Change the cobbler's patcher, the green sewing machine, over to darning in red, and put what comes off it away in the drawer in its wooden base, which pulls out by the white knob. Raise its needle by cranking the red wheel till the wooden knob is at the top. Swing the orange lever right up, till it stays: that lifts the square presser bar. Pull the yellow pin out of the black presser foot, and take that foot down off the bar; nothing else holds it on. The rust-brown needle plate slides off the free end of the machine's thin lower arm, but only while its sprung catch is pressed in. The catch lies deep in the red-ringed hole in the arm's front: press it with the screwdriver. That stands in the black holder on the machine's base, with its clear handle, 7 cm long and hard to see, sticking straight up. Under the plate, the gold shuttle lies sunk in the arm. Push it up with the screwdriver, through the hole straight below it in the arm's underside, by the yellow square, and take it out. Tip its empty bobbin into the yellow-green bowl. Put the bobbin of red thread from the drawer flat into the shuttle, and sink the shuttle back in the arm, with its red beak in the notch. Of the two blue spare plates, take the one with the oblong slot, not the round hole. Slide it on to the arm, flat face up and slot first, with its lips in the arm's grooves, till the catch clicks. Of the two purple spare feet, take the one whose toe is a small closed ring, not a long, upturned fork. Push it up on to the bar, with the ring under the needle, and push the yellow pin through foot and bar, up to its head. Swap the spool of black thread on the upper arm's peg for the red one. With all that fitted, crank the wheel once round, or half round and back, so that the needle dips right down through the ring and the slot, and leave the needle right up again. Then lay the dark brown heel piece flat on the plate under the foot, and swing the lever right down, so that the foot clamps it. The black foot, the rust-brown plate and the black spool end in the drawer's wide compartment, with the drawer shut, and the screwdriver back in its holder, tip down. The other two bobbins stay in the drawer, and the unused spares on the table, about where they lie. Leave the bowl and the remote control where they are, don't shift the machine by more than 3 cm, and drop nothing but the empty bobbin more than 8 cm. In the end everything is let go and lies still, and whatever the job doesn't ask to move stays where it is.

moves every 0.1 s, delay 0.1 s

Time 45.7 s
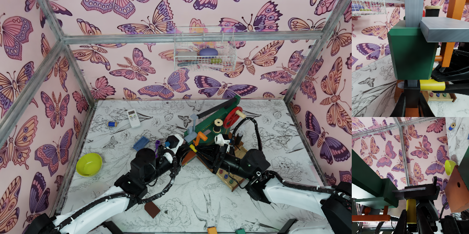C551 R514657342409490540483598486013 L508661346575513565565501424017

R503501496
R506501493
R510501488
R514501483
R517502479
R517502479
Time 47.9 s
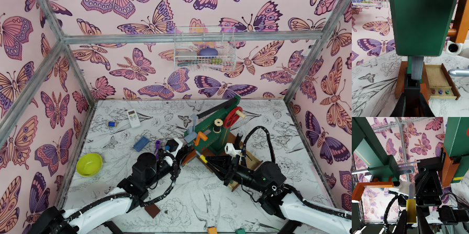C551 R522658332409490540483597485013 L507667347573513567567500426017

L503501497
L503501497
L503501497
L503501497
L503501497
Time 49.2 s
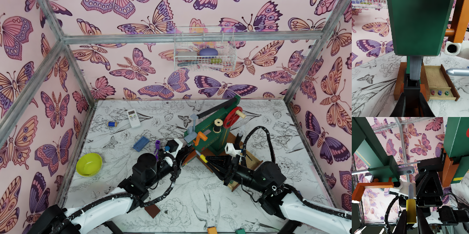C551 R522658332409490541483597485013 L507667347574512566567499425017

hold
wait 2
R503502501504500495490 L497500500
R506505501509501490490 L495500499
R508509501513501485490 L493499497
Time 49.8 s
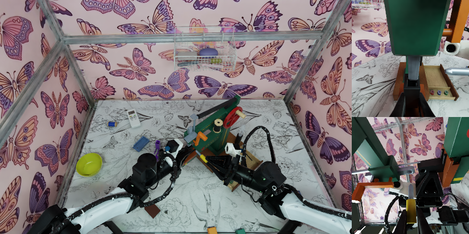C551 R523658332409491541484598487013 L508667346575512565566499425018

R509512500515501481490 L492499496
R507516500514500481490 L490499495
R506517500513500481490 L489499496
R506518502513499482490 L488499496
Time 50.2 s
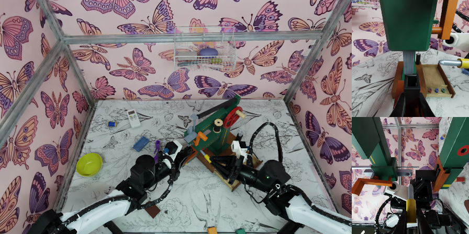C551 R526659333410496543495600499013 L507667344576512564565499424018

R507517502513499482490 L487499497
R508516503513499482490 L489500499
R508516502513499483490 L490501500
R508516503513498483490 L493501502
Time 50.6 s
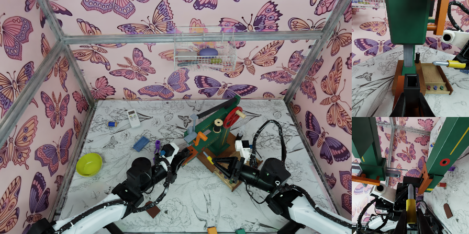C551 R530665334411506546513598512013 L505667342576512564564499423018

R508517504513498483490 L494501502
R508518504513498483490 L494501503
R508518503512498484490 L494501503
R508519504512498483490 L494501503
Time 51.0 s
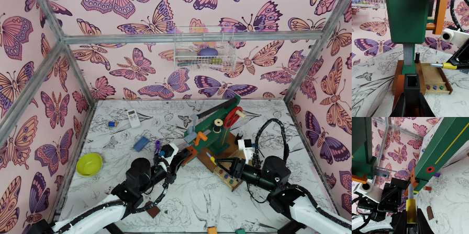C551 R533669336413513548526594522013 L504667342576512564564499423018

R509521505512499483490 L494501503
R508523506512499483490 L495501503
R508525506511499482490 L496501503
R508528507510499482490 L498501502
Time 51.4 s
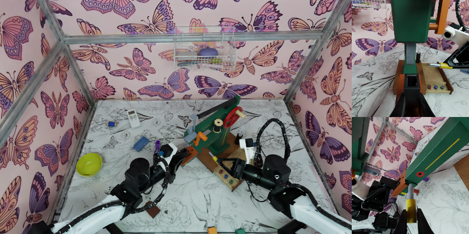C551 R536673339416518551540584536013 L503667342576512564565499424018

R509528507509500482490 L499501502
R509529508509500482490
R509529509510500481490
R508528509510500482490
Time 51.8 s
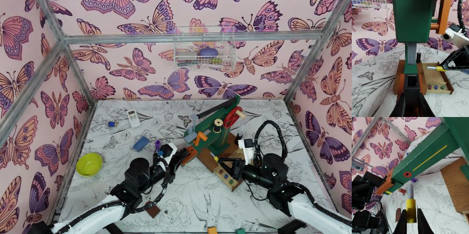C551 R538678341419524553551574544013 L503667342576512565565499424018

R508525508509500483490
R506523507510500483490
R505520508511500483490
R505521509511500482490
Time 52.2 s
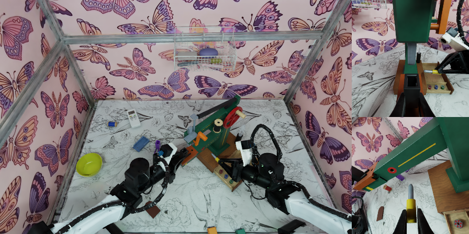C551 R540684344423531556561561550013 L503667342576512565565499424018

R505520509511500483490
R503517508511499484490
R502515508511498484490
R501514508511498484490
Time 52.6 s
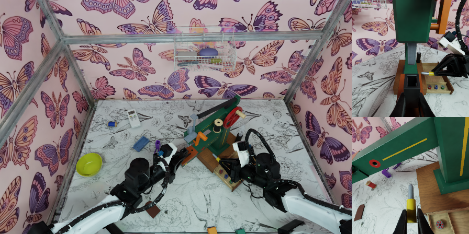C551 R542691347430538561571543555013 L503667342576512565565499424018

R501514508512498483490
R500512509512498483490
R500511510512499483490
R499511510512499483490
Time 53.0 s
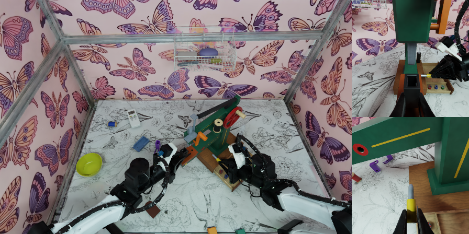C551 R543695349436543564576526560013 L503667342576512565565499424018

R498509511512499484490
R497509512511499487490
R495508514509499489490
R493508514507499493490
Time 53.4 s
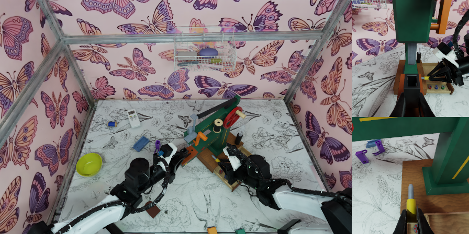C551 R543699351441546566578510562013 L503667342575512565565499424018

R490505515505499497490
R491498513505499499490
R490495513505499501490
R489495511505499502490
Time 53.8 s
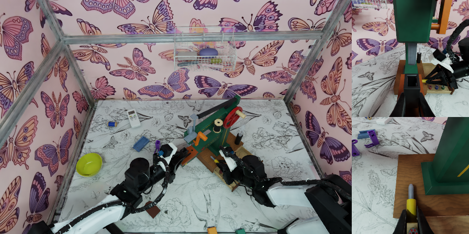C551 R543705353445549567578503562013 L503667342575512565565499424018

R489499511503499501490
R490501509502499501490
R492499509503499502490
R492500507503499502490
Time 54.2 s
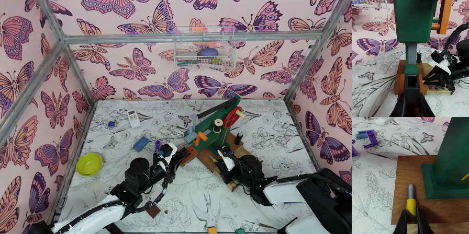C551 R542707354445548568578502562013 L503667342575512565565499424018

R493502506
R494502504
R495501502
R496501501
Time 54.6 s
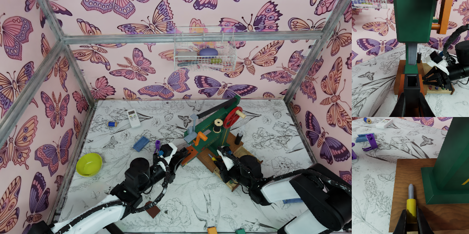C551 R541707356444545570578501562013 L503667342575512565565499424018

R496502501
R496501501
R496501501
R496501501
R497502501
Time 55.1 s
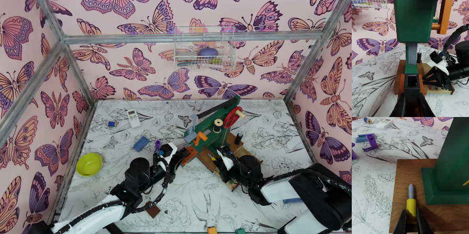C551 R540707356444545570578501562013 L503667342575512565565499424018

R498502500
hold
hold
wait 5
R500501499499499499514 L500500500500500500517
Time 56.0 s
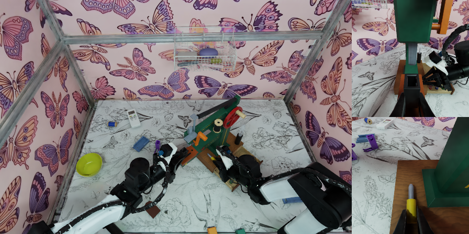C551 R540707357444545569578501563013 L503667342575512565565499424018

R500501499499499499514 L500500500500500500517
R500501499499499499512 L500499500501500500514
L501492499503500498500
L501493499503500498500
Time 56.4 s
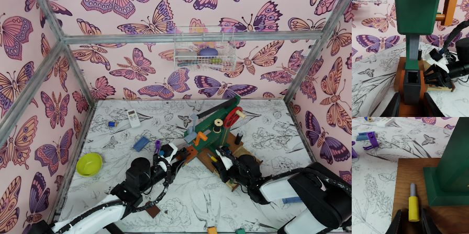C551 R540708356443546568578501563025 L503669342575515565566498425034

L501493499503500498500
R508489493 L492492492503501498500
R515479486 L483491485503501498500
R512469477503501503500 L478492479501501501500
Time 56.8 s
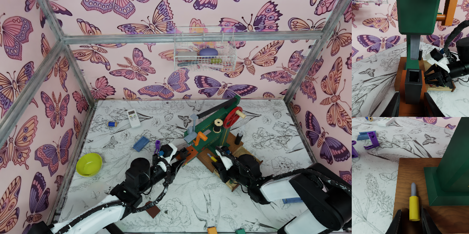C551 R540706356443546568577501564025 L501669342574514566567499426034

R508470470504501504500 L478494477498502504500
R505487473 L486501481496503505500
R498490475501502503506 L487509481490504510509
R493488478503504506506 L487509481488504514509
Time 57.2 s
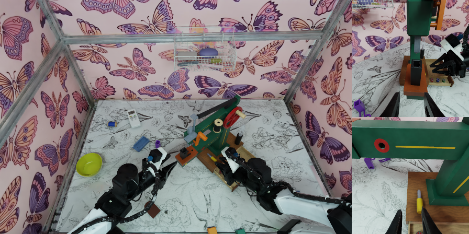C551 R540693349439537570575500566026 L494666336572516568569500427036

R495492483503504505500 L491503485491504511505
R493487487505505507500 L491500484492504510505
R490480491508506509500 L490504484490504511505
R483472488511506512506 L491501486491504510506
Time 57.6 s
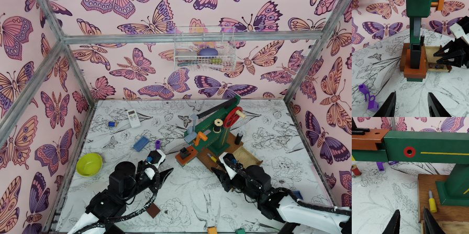C551 R535690342436533569573500568030 L489669333569532565568501427045

R480465488512506514506 L493497488494504507500
R481462491513508515500 L496497488496504505500
R480462494512508516500 L499495491498504502500
R478458497512509517500 L501490494500504500500
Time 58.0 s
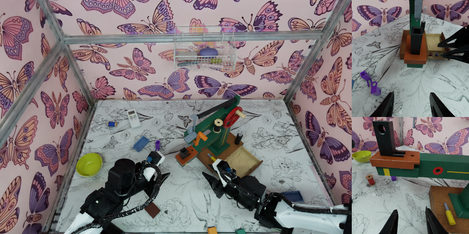C551 R525684335432521570571498570036 L486672330566545561568501426050

R478454500512509519500 L503487497502503498500
R487457504510509517500 L504485498503503497500
R491461508510508516500 L505484499504503497500
R492467509509508514500 L505483499504503496500
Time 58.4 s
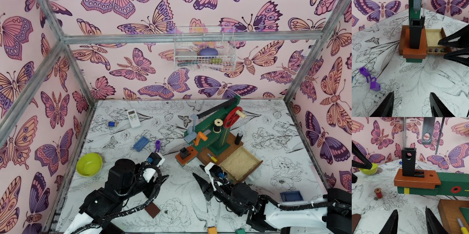C551 R517677332431509572572499569036 L485673329565548559567501426050

R488471507508506512500 L505485500504503496500
R489472505507505511500 L504490500503502497500
R495473505506505510500 L502494501
R497478508505505509500 L501495502
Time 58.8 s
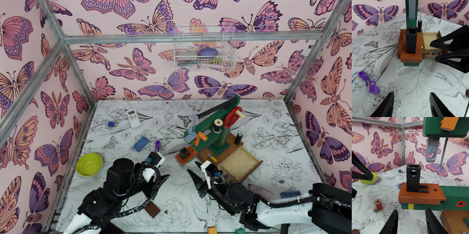C551 R512672333433501574574500567036 L486670328567545559565501424050

R499484509503504507500 L501495502
R498488511502504506500 L500496502
R499488511502504505500 L500497502
R499489512502503505500
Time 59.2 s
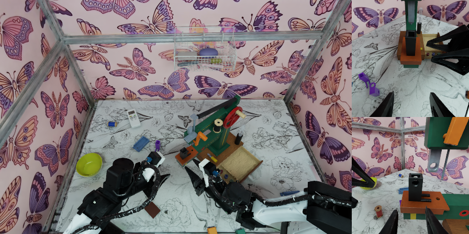C551 R510670334433498575575500567036 L487669328568544559565501424050

R500490511502503505500
R502491509502503505500
R501490505502502505500
R502489504502502505500
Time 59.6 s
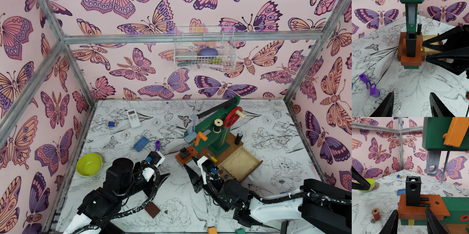C551 R509670337435498576576500565036 L487669329568543559565501424050

R502489504502502505500
R503490504502502505500
R503490504502502504500
R503492503502502504500
R502494502501502503500
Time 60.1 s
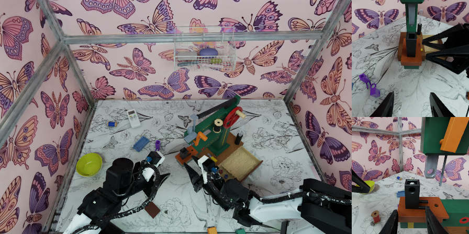C551 R509668337435495576576501565036 L487669329568543559565501424050

R501497502
hold
hold
R501502500
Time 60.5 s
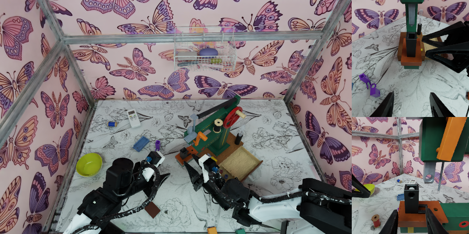C551 R509667337436493576576502565036 L487669329568543559565501424050

R501502500
hold
hold
hold
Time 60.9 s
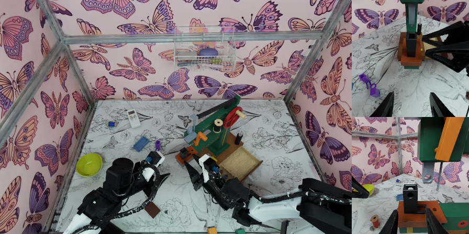C551 R509667338436493577577502564036 L487669329568543559565501424050

R500502499
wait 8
R496501505
R493501508500501499500
R490500510
R492498509500502500500
R493496509
R493497509
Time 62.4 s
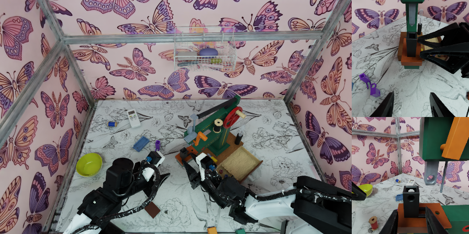C551 R507667340437493577577502563036 L487669329568543559565501424050

R493498510500502500500
R492498510
R493498509500502499500
R495498507
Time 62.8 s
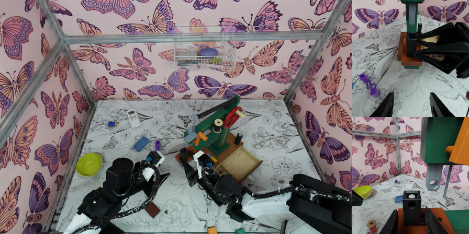C551 R505667342438493578578502562036 L487669329568543559565501424050

R497499506
R498500504
R498500504
R498499504
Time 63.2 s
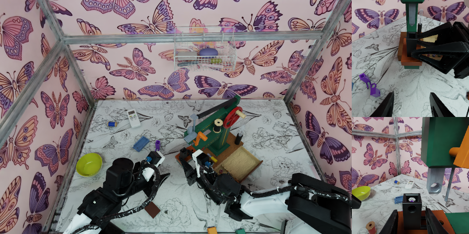C551 R505667342438493579579502562036 L487669329568543559565501424050

R498499503
R498499503
hold
hold
